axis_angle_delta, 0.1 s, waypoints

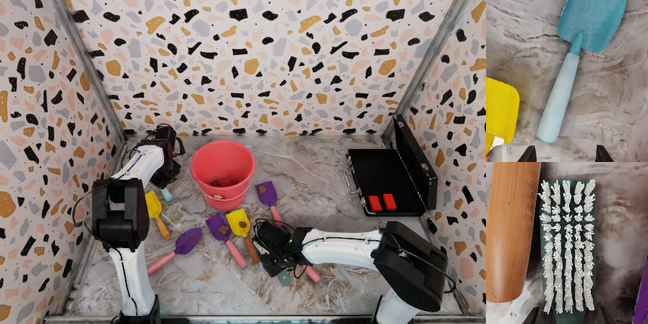R 193 -36 14, 22 15 -96, 56 -83 0, 41. L 451 332 95, 27 22 -94, 81 -59 9, 39. Camera -132 58 876, 65 0 -76, 0 -100 0

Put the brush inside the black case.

right position: -0.1 -0.1 -1.0; rotation: -0.56 0.52 -0.64 0.5; gripper: 4.1
left position: 0.0 0.0 0.0; rotation: -0.18 0.74 -0.65 0.4; gripper: 4.0
